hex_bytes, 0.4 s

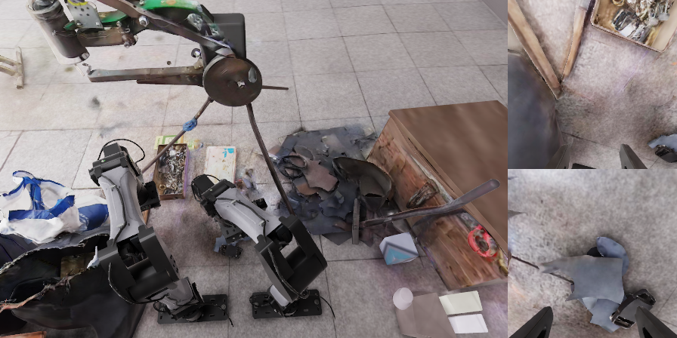R -72 826 328, 12 98 14, 39 8 -92, 77. L -325 748 351, -3 100 7, 92 0 39, 46. Camera 901, -1 84 55, 100 2 0

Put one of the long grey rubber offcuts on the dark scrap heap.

7B98399A28297C27EA29D800800800800800800813
